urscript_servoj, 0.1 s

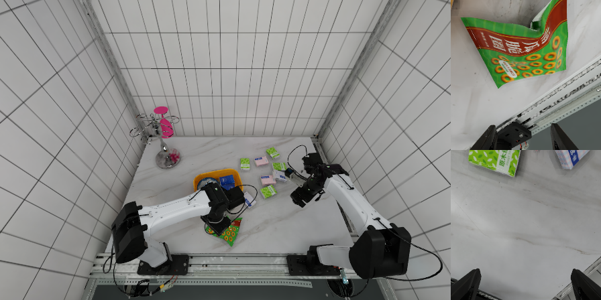R joints 5 76 63 -67 2 -35, 248 -286 143, 16 -1 -99, 63 -77 11, 93. L joints -60 87 69 -76 1 -18, 116 92 131, -5 4 -100, -68 -73 0, 55. Camera -120 48 890, 65 1 -76, 0 -100 -1
servoj([0.0947, 1.3294, 1.0915, -1.1683, 0.0267, -0.6048]) # right
rq_move(2) # right
servoj([-1.0530, 1.5164, 1.2074, -1.3224, 0.0206, -0.3142]) # left
rq_move(106) # left

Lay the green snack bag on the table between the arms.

halt
